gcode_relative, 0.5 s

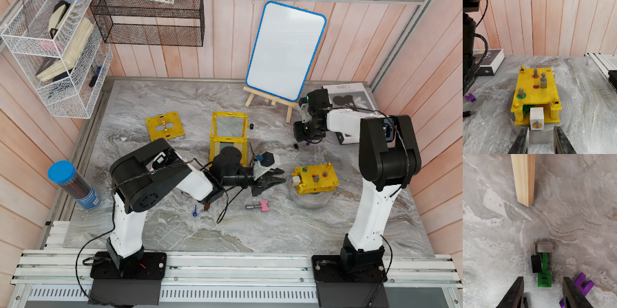R 458 -227 29, 43 10 -90, 18 -98 -2, 34. L 235 -120 119, 11 -98 -16, -99 -11 -1, 23. Camera -151 41 839, 54 -2 -84, 1 -100 2

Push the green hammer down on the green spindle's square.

T1 G91 G1 X-0.8 Y-0.1 Z-1.0 A0.0 B0.2 C-0.1 S34.3
T2 G91 G1 X0.0 Y0.0 Z0.0 A0.0 B0.0 C0.0 S23.8
